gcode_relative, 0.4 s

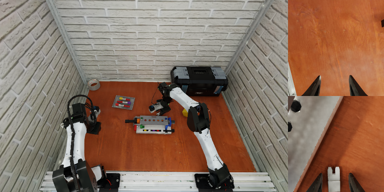R 426 -32 23, -14 31 -94, 89 45 2, 41. L 248 357 134, 36 -7 -93, -19 -98 0, 45. Camera -118 80 895, 62 0 -78, 0 -100 1

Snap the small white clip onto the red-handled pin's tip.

T1 G91 G1 X-0.6 Y0.8 Z-3.7 A-0.5 B0.8 C0.0 S41.6
T2 G91 G1 X0.0 Y0.0 Z0.0 A0.0 B0.0 C0.0 S45.8
